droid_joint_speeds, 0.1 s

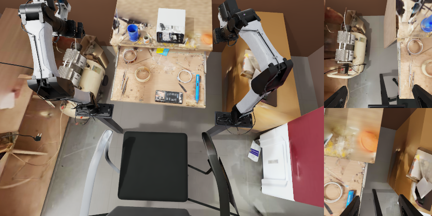R joints 26 97 100 -71 14 11, 361 -267 243, 42 -6 -90, 18 -97 14, 57. L joints 13 77 97 -84 5 11, 277 444 313, 45 1 -89, 0 -100 -1, 95. Camera -267 4 985, 30 1 -95, 7 -100 1

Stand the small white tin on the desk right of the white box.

[0.32, 0.32, 0.18, 0.13, 0.28, 0.19, 0.40, 0.00, 0.00, 0.00, 0.00, 0.00, 0.00, 0.00]
